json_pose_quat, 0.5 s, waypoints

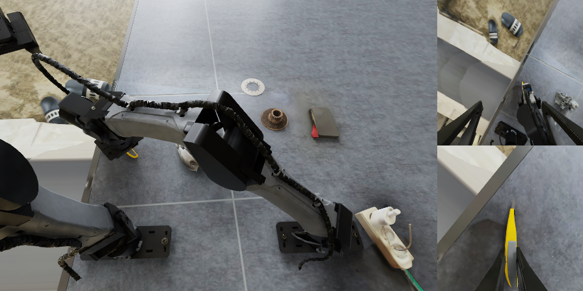R 261 286 19, 29 25 -92, 68 -74 1, 18. L 285 393 296, 36 21 -91, 50 -87 0, 93. Camera -40 29 547, 49 -4 -87, -3 -100 2
{"right": {"position": [0.261, 0.286, 0.019], "rotation": [0.064, -0.913, -0.358, -0.185], "gripper": 0.018}, "left": {"position": [0.285, 0.393, 0.296], "rotation": [0.056, -0.944, -0.251, -0.207], "gripper": 0.093}}

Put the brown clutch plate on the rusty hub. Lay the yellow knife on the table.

{"right": {"position": [0.264, 0.288, 0.016], "rotation": [0.074, -0.913, -0.351, -0.196], "gripper": 0.000}, "left": {"position": [0.285, 0.394, 0.296], "rotation": [0.056, -0.944, -0.252, -0.206]}}
